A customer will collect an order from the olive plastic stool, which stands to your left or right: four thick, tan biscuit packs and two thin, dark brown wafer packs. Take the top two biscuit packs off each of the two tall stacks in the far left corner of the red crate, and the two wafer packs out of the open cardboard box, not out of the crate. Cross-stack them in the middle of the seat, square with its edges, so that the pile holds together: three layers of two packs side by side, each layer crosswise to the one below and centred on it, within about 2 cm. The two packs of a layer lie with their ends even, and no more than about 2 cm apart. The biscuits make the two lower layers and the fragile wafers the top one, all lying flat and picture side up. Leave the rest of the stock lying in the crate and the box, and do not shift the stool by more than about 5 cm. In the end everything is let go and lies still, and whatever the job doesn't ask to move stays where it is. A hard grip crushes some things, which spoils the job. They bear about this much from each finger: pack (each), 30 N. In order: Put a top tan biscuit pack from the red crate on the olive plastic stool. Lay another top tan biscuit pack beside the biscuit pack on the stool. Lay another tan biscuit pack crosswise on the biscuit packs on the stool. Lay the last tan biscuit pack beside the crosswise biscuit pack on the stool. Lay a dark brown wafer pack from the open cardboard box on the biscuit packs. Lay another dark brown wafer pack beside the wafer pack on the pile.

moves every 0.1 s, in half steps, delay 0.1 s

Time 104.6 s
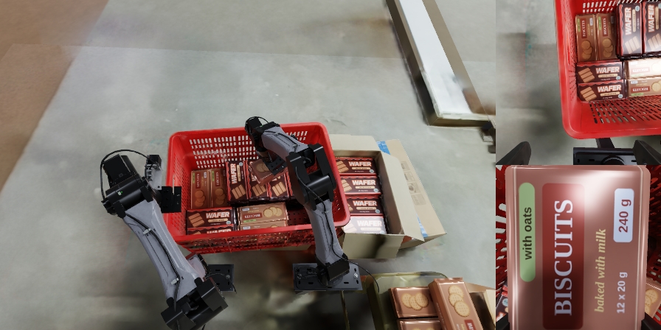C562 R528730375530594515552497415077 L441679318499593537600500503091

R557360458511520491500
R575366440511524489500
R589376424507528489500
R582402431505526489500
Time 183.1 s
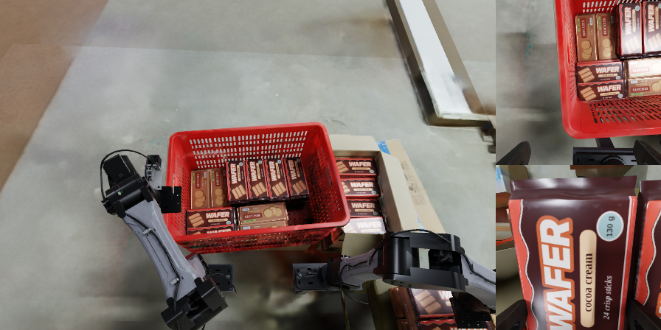C562 R645713254517599500502500400086 L441679318499593536600500503092

R484372504500500502507
R480366504
R473368507
R463412509503502506500
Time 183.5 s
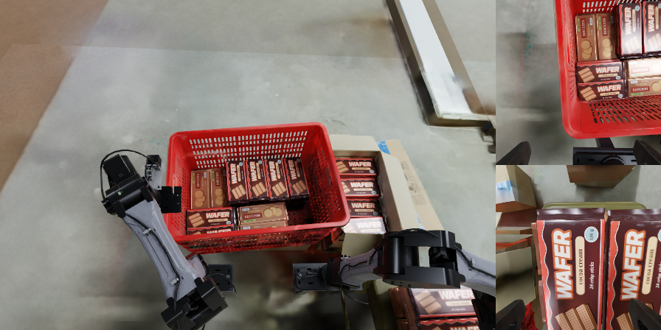C562 R648695253520598500502499400092 L441679318499593536600500503092

R461450511503502508500
R461478511503500510500
R471482508
R481480506
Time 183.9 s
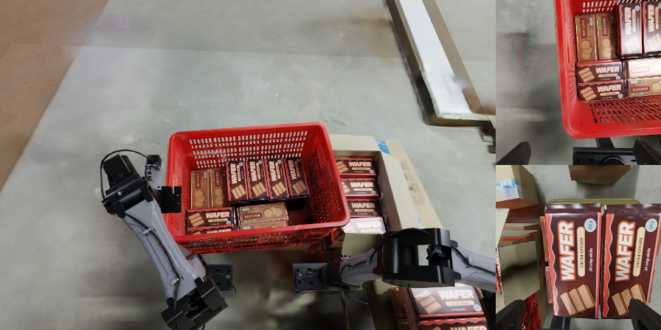C562 R645692254516599500502500400092 L441679318499593536600500503092

R485478506
R488478503
R492480503
R496486502
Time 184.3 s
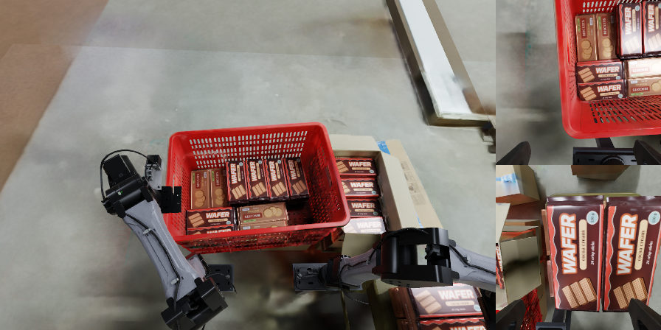C562 R644690254515599501502500400092 L441679318499593536600500503092

R500496502
hold
R502504500
hold
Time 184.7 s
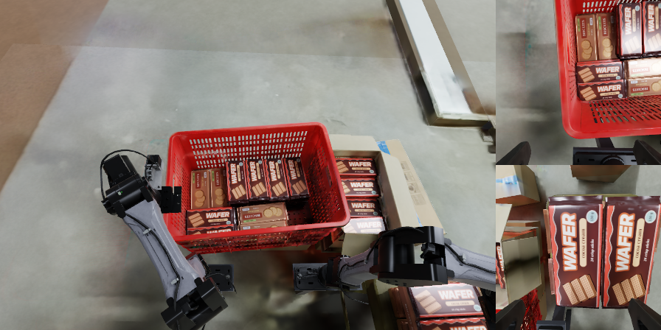C562 R643689254516599500502500400092 L441679318499593536600500503092

hold
hold
hold
hold
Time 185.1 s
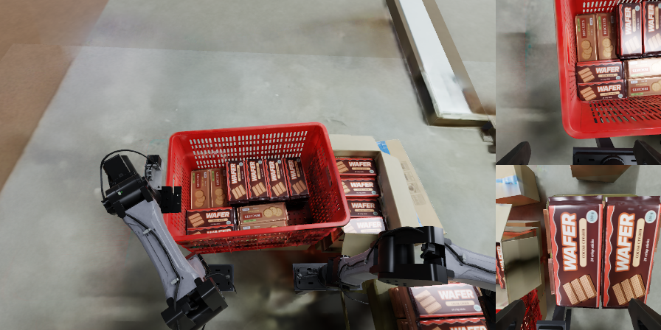C562 R643689254516599500502500400092 L441679318499593536600500503092

hold
hold
hold
hold
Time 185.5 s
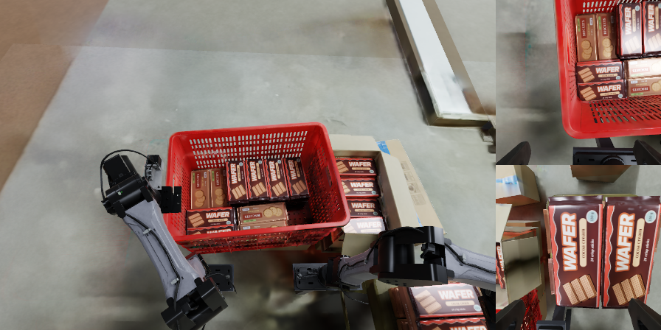C562 R643689254516599500502500400092 L441679318499593536600500503092

hold
hold
hold
hold
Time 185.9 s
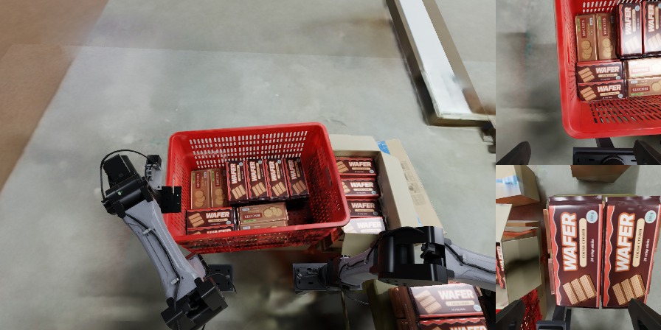C562 R643689254516599500502500400092 L441679318499593536600500503092

done
